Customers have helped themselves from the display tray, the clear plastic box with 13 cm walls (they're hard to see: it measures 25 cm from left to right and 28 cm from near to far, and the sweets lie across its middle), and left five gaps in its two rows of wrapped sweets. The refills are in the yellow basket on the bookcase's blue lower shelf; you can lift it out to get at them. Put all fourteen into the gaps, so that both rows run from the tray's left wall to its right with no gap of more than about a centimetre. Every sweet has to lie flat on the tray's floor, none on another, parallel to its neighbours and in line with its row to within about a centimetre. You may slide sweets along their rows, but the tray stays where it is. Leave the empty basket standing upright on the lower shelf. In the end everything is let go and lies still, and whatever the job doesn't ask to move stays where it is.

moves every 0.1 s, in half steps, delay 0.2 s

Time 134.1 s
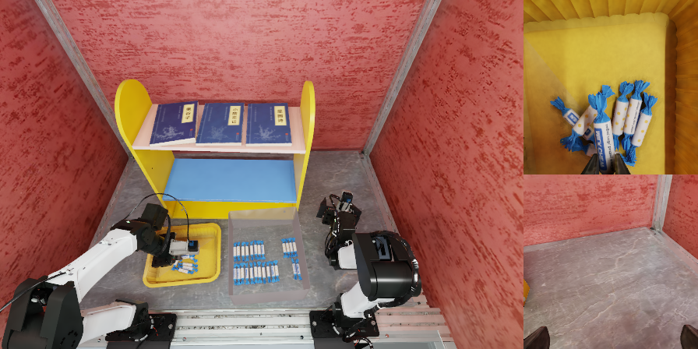C551 R568694376520523595598504479093 L428706328529595509509507401012

L512452510498438499500
L511452512499438502500
L511450512499438502500
L510450514501438503500
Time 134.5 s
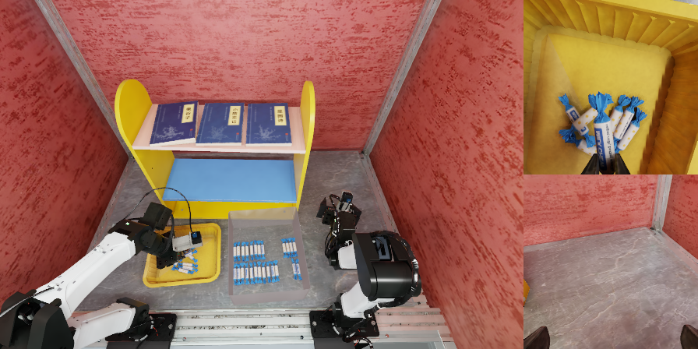C551 R568694376520523595598504479093 L432700327528595513533503406012

L510448516502436501500
L510448516502436501500
L510448516504434501500
L510448516504436501500
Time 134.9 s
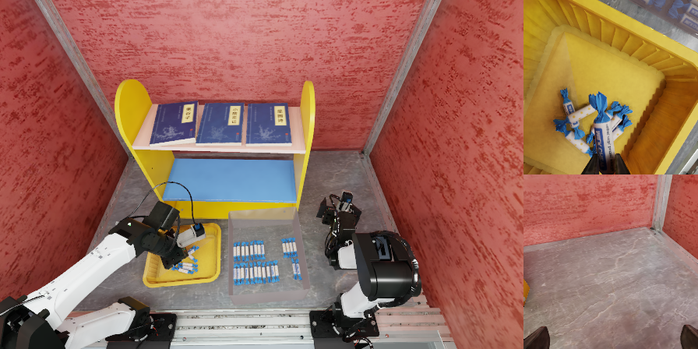C551 R568694376520523595598504479093 L436695326524596516556500417012

L510448516504434501500
L508448515504434499500
L501460517506450502500
L495476517506466502500
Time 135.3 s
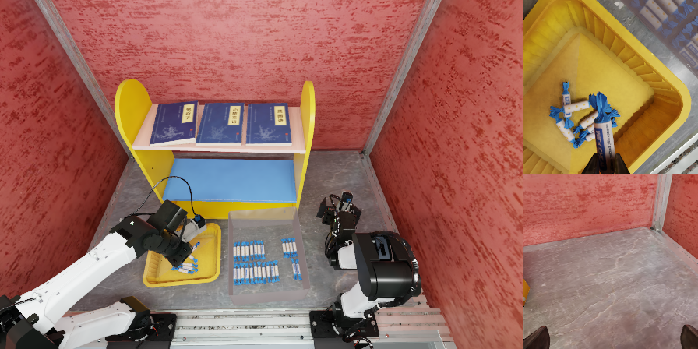C551 R568694376520523595598504479093 L440689326519596520576498435012

L490486518507478504500
L492486518507488504500
L494486519510492503500
L494486519510494503500
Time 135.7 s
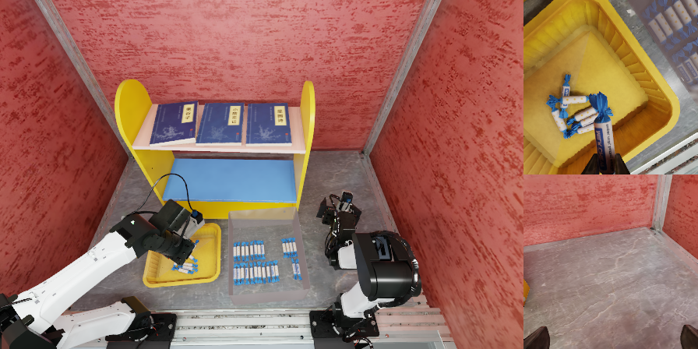C551 R568694376520523595598504479093 L440686325517596521585497447012

L497486518510496503500
L500488515508498500500
L501492511
L501498504
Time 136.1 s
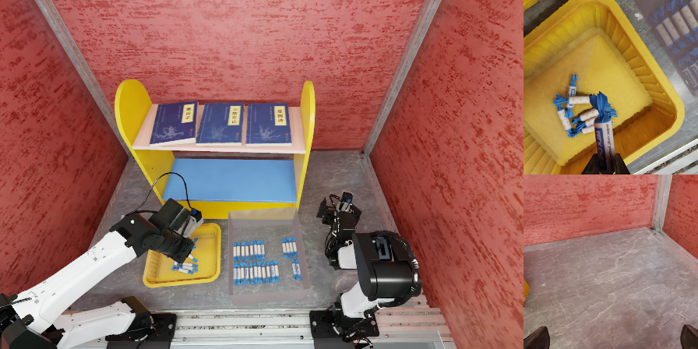C551 R568694376520523595598504479093 L440685327515596524586499450012

L501498503
L503498503
L503498503
hold
hold
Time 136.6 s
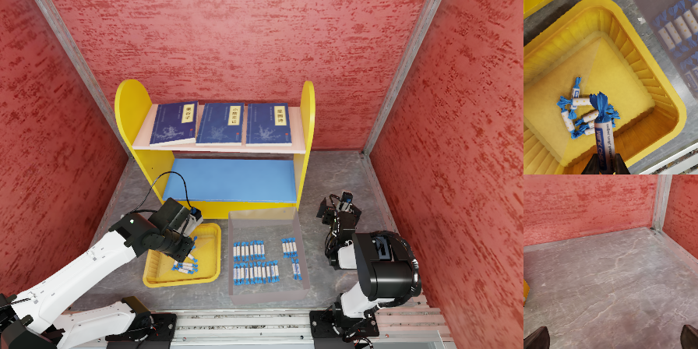C551 R568694376520523595598504479093 L439685328514596525587500450012

hold
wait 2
L529490503499496497500
L556480507499490497500
L578472512497482495500
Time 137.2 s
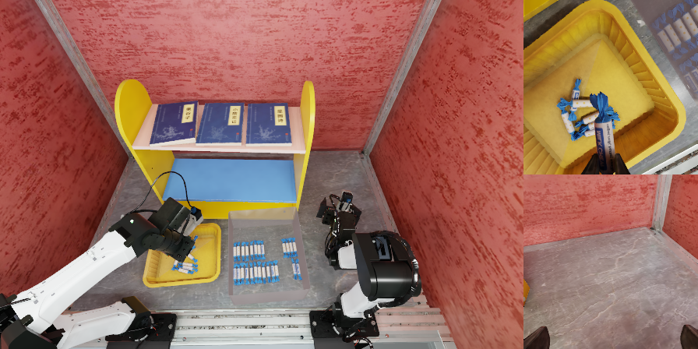C551 R568694376520523595598504479093 L440684328515595526587500450012

L558482510497480497500
L551492510496474499500
L556496509496474499500
L574496513496472499500
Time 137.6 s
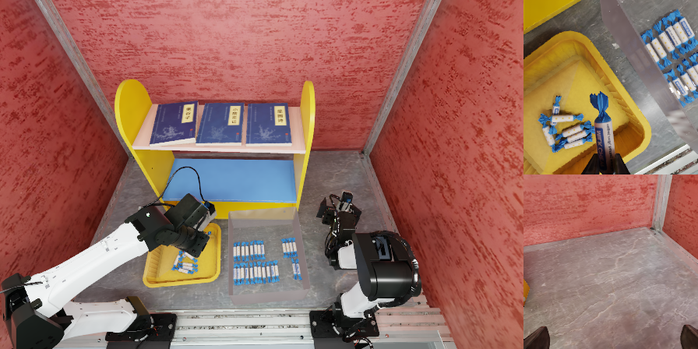C551 R568694376520523595598504479093 L452680330517595527588497452012

L556498509496476499500
L555502511498474499500
L559504512498474499500
L574506517498472499500
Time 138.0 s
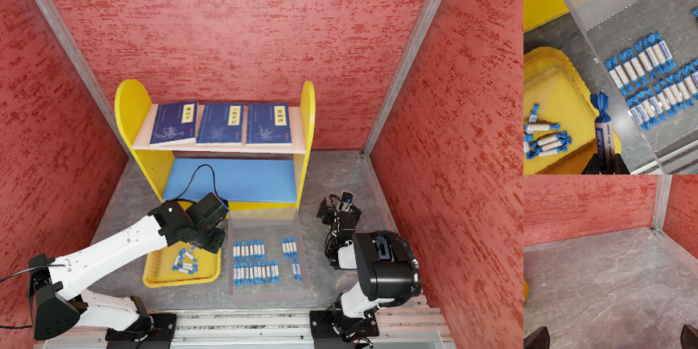C551 R568694376520523595598504479093 L463679331517595527591495460012

L559510512498478499500
L555518513498476499500
L559522512500474500500
L575524515501474498500
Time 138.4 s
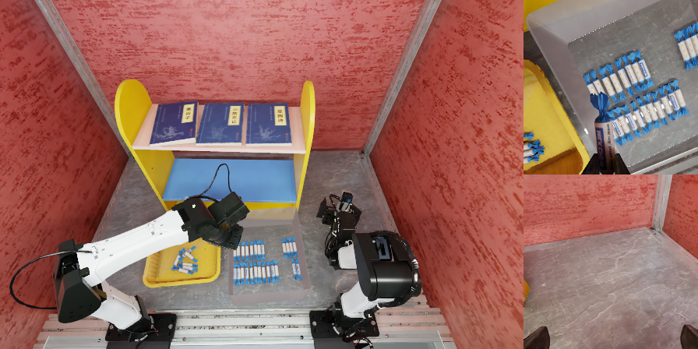C551 R568694376520523595598504479093 L475679333516595527594493468012

L559524512501478498500
L552534514501476498500
L552540514501474498500
L566550516501472498500
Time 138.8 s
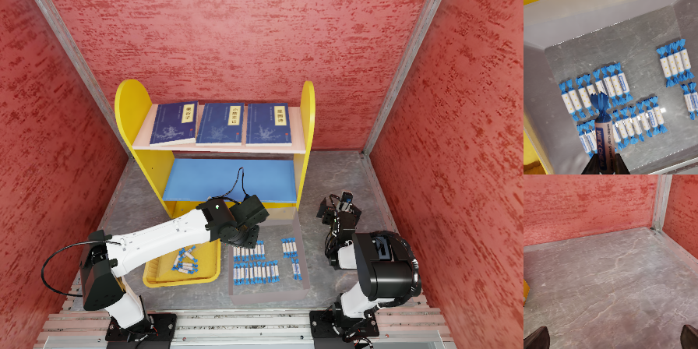C551 R568694376520523595598504479093 L486682334516595528597491476012

L553546512500478500500
L546552512501478498500
L544556514501478498500
L554566515501476496500
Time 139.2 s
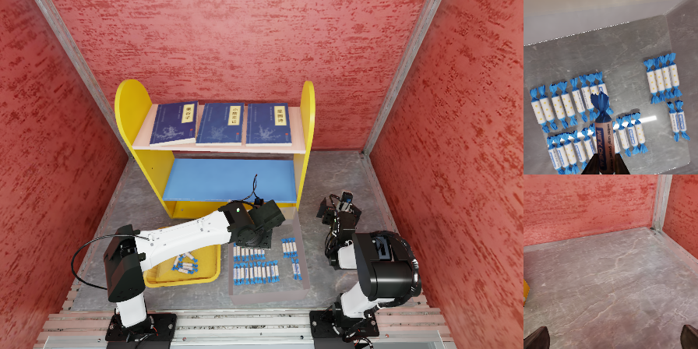C551 R568694376520523595598504479093 L496689336514595529598489486012

L545558510501480498500
L543562509500480500500
L545560512503478499500
L550564514503478497500
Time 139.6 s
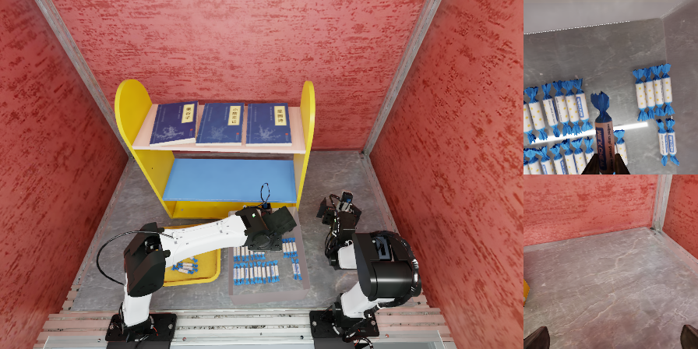C551 R568694376520523595598504479093 L504697337514595530599487495012

L539562510502480501500
L521560507499484502500
L510552507501488503500
L503546505501490503500
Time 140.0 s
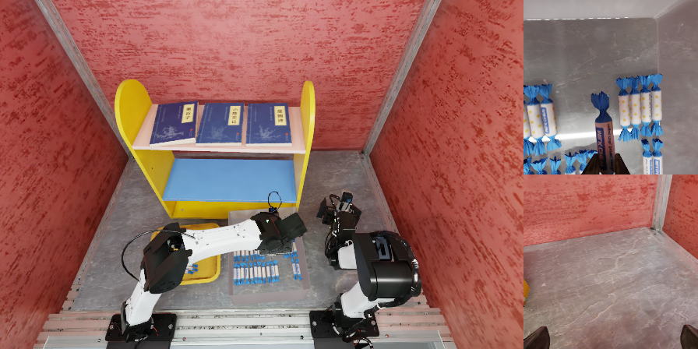C551 R568694376520523595598504479093 L511705338514594531599485503012

L499546504501492504500
L494550500500494506500
L490550497500496508500
L489550496500496508500
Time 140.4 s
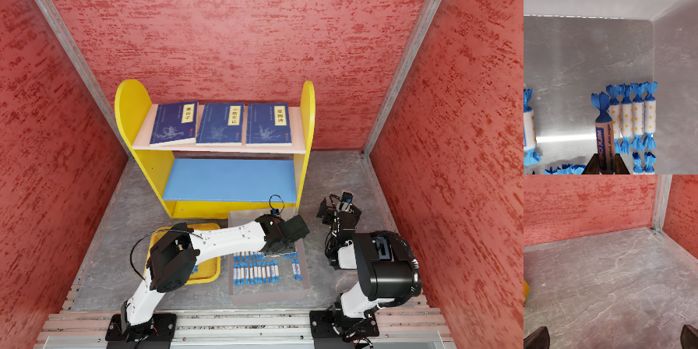C551 R568694376520523595598504479093 L514709340516593532598482506011

L485552495499496510500
L483554495498496512500
L483552495498496512500
L482546492498496512500
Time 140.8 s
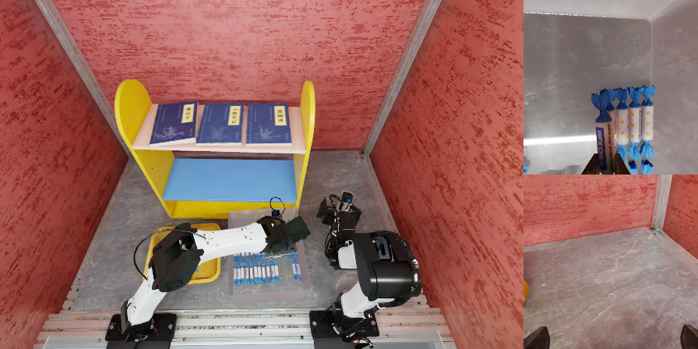C551 R568694376520523595598504479093 L516711340517593533598480507011

L480538492498498512500
L480534492498498512500
L477534493498498512500
L477534493498498512500
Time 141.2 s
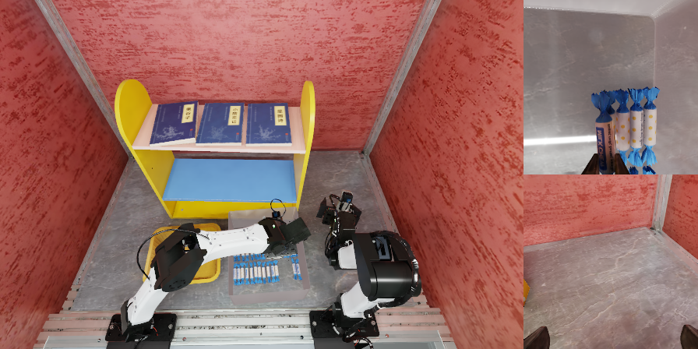C551 R568694376520523595598504479093 L516713340517593532598480507011

L479532493499498510500
L485522495500498508500
L492508498
hold
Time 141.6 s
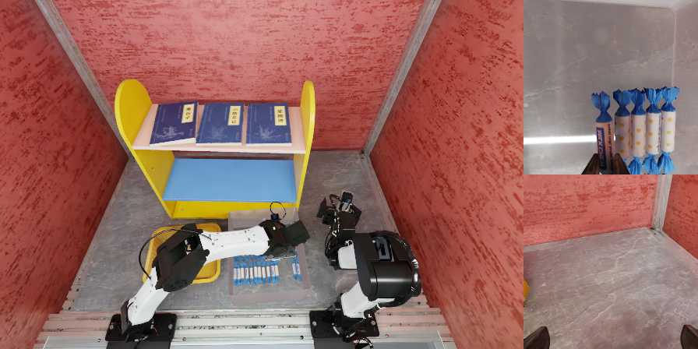C551 R568694376520523595598504479093 L514717339512594532598484508011

L499496502
L500496500
hold
hold
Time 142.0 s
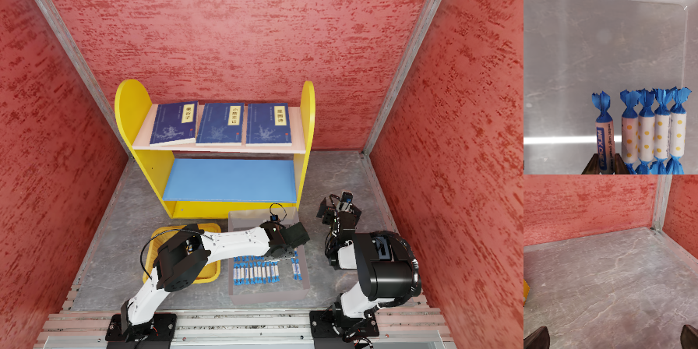C551 R568694376520523595598504479093 L513718339511594532599485509011

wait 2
L502496501
L502496501
L502496501
L504492501501500498514
L504486501501500496510
L506468502502500492505
L506452502504500489500
L485416500502488492500
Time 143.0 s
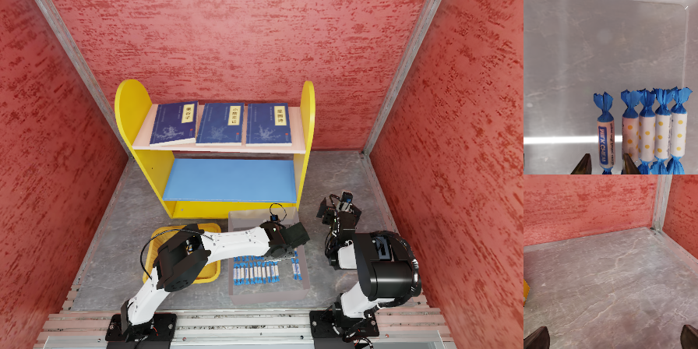C551 R568694376520523595598504479093 L513718339511594532599485509022

L467380498502474494500
L435356492499462497500
L411350491499454497500
L385360485497450503500
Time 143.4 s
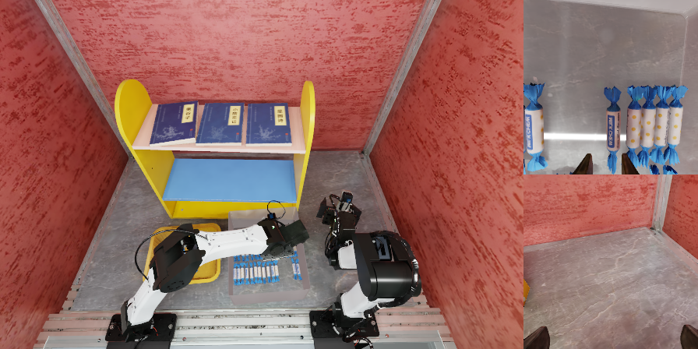C551 R568694376520523595598504479093 L511711339509594533598485515021

L371374483494450506500
L374402488493452508500
L380424488493456508500
L388440484495460509500
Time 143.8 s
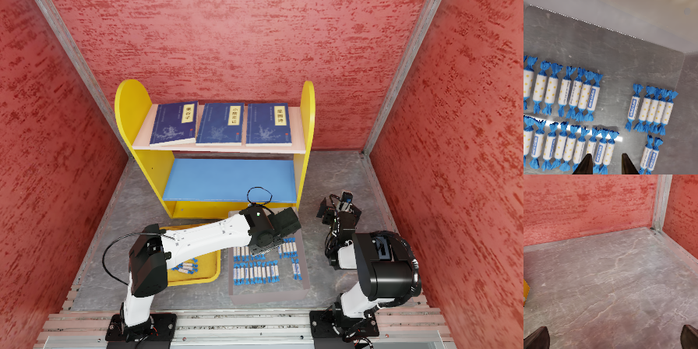C551 R568694376520523595598504479093 L498691336502594533592485536021

L414458486496472507500
L409474482496474507500
L402484484493472508500
L388488482493468508500
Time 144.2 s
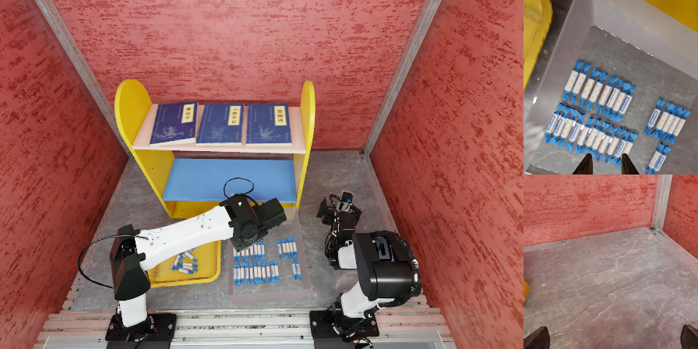C551 R568694376520523595598504479093 L485682335495595531585488552021

L412486487496474505500
L413494483496474505500
L411506483496474505500
L397516480494470506500
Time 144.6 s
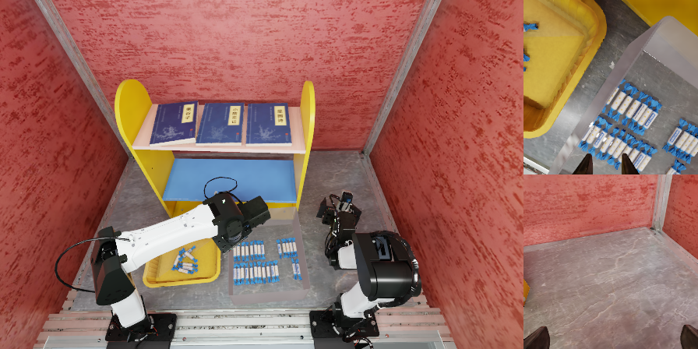C551 R568694376520523595598504479093 L472681334488595528577491563021

L419510485496476505500
L426516487497476501500
L427528486497474503500
L413542483494470505500
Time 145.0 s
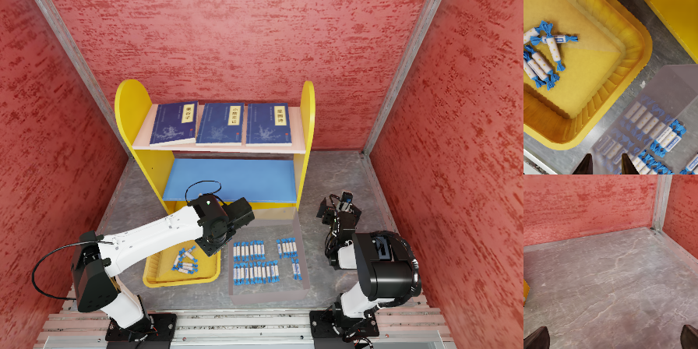C551 R568694376520523595598504479093 L460683332482595524569495572021

L435530488497476501500
L440530490498476499500
L438534489499476497500
L431542487498474499500
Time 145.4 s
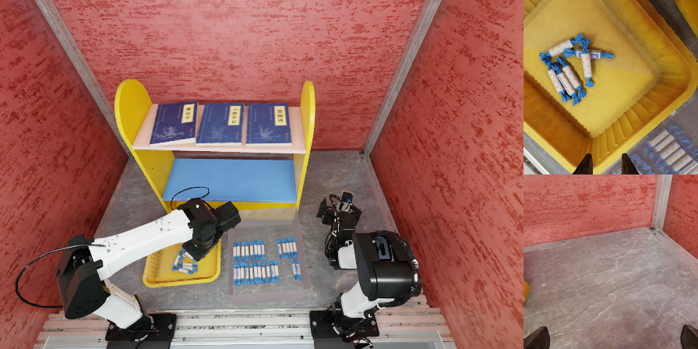C551 R568694376520523595598504479093 L449689330476595519559499581021

L441536488498478499500
L461534492499482497500
L471534493499486497500
L475534492499488497500
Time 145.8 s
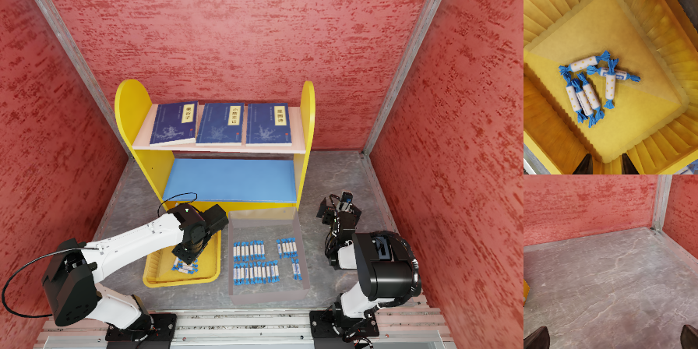C551 R568694376520523595598504479093 L439694329473595515549501587021

L478530491499492497500
L482522492499492497500
L483518493499494497500
L485516493499494497500
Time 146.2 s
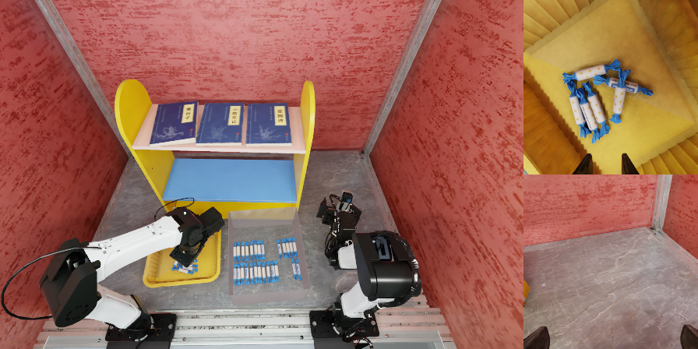C551 R568694376520523595598504479093 L435699328471595513545501589021

L484518491499494497500
L482518490498494499500
L484516491498494499500
L486510491
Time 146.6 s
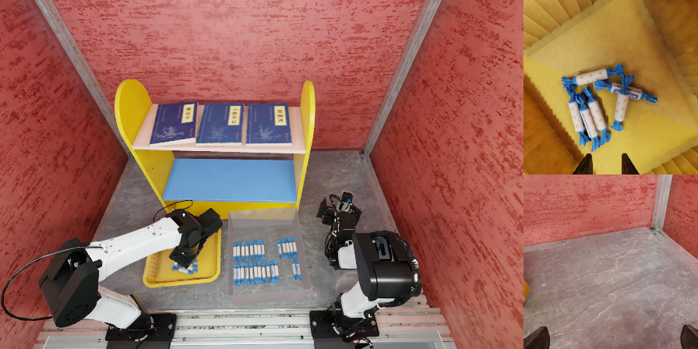C551 R568694376520523595598504479093 L434702329471595513543501590021

L490506491
L490504491
L488504490
L489504488
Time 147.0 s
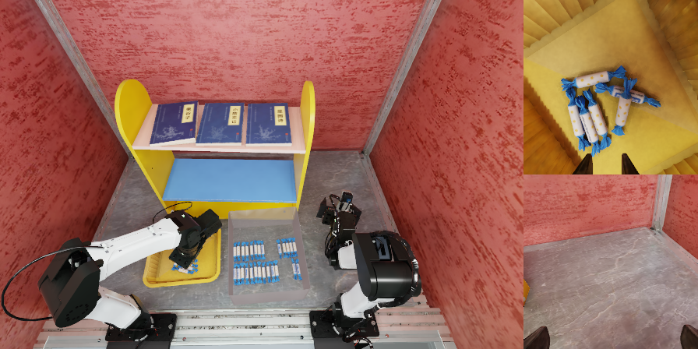C551 R568694376520523595598504479093 L434703329472595513542500591021

L489504488
L490502491
L495500494
L497500495
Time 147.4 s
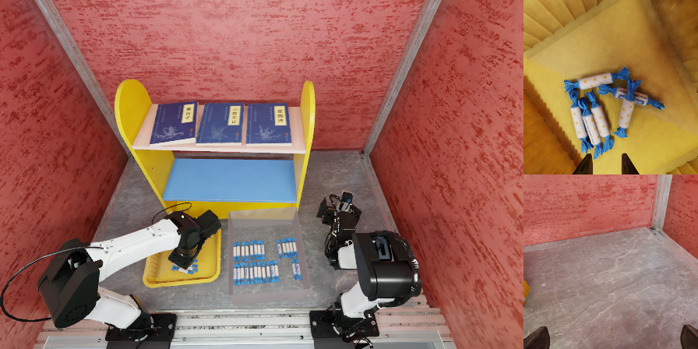C551 R568694376520523595598504479093 L433704328471595513542501591021

L498500493
L498500493
L499500496
hold
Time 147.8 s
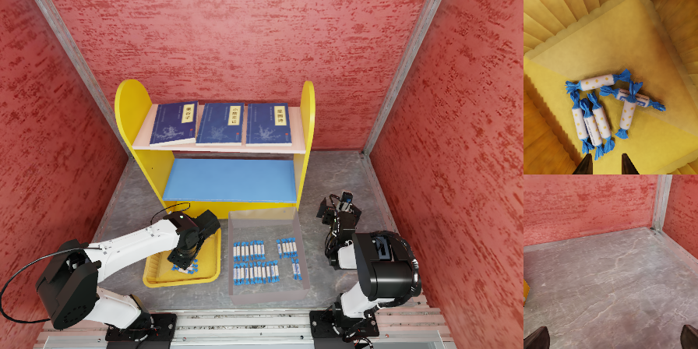C551 R568694376520523595598504479093 L432704328471595513541500591021

hold
L496508511499510502500
L494514527501522504500
L491522541503532505500
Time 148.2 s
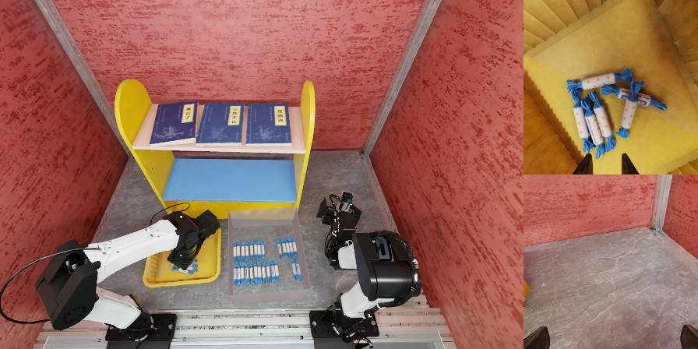C551 R568694376520523595598504479093 L432704328472595512541501591021

L494526553505538506500
L498538546505532506500
L504546535505524506500
L505548525505516504500
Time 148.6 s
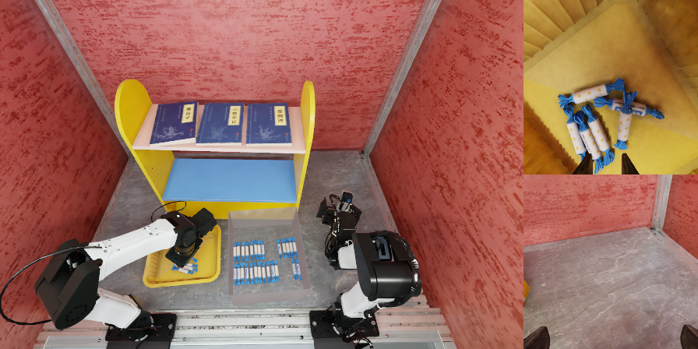C551 R568694376520523595598504479093 L430706331473595514550502587021

L505534523508510502500
L507526525510508501500
L507524525510506501500
L504526520508504502500
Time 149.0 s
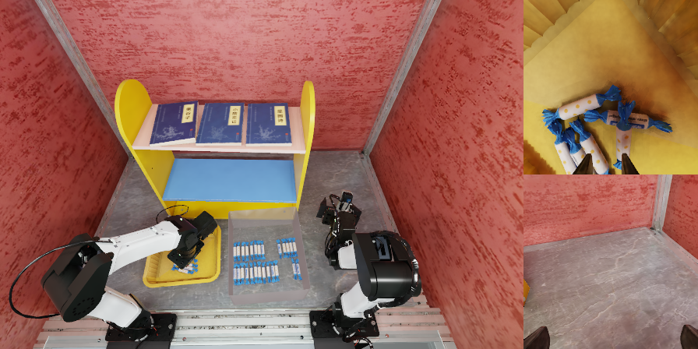C551 R568694376520523595598504479093 L430712332473595514555504583021

L503520518505504504500
L503518518505504504500
L503520518507504504500
L501524517505504504500
